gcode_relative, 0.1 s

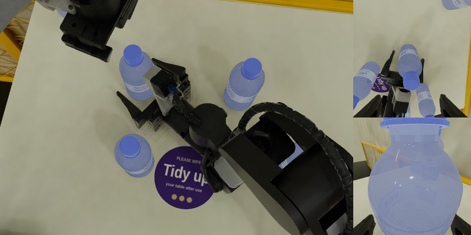R 352 84 54, 59 81 -5, 81 -59 0, 92. L 355 107 213, 7 -6 -100, 95 -29 8, 73. Camera 92 -22 701, 29 4 -96, 13 -99 0

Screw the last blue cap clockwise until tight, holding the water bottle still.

T1 G91 G1 X0.4 Y-0.2 Z0.6 A0.0 B0.0 C0.0 S93.0
T2 G91 G1 X-1.6 Y-3.8 Z-2.0 A0.4 B0.3 C-0.3 S74.0
